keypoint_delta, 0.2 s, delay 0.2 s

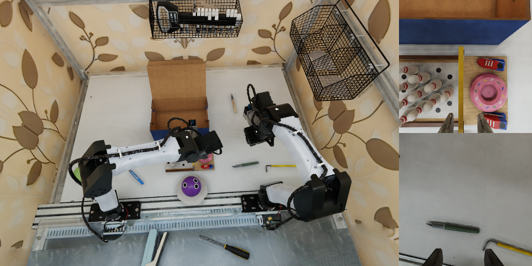R 207 745 373, -7 98 16, 95 1 33, 40. L -29 771 346, 0 87 49, 100 -2 4, 24. Camera 889, -1 88 48, 100 1 0

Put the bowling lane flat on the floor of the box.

R501499499499501499508500501 L499505502489499502498497501
